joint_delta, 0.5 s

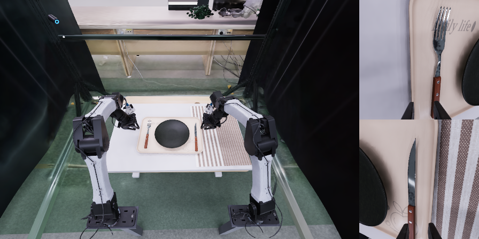R joints 15 126 105 -58 -22 18, 434 -127 75, 7 41 -91, 0 -91 -41, 22. L joints 4 125 103 -65 25 2, 437 266 70, 7 -42 -90, 0 -91 42, 23. Camera -129 33 825, 64 -2 -77, -1 -100 1

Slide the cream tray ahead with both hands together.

R497484501483494504501 L505484510473504507501
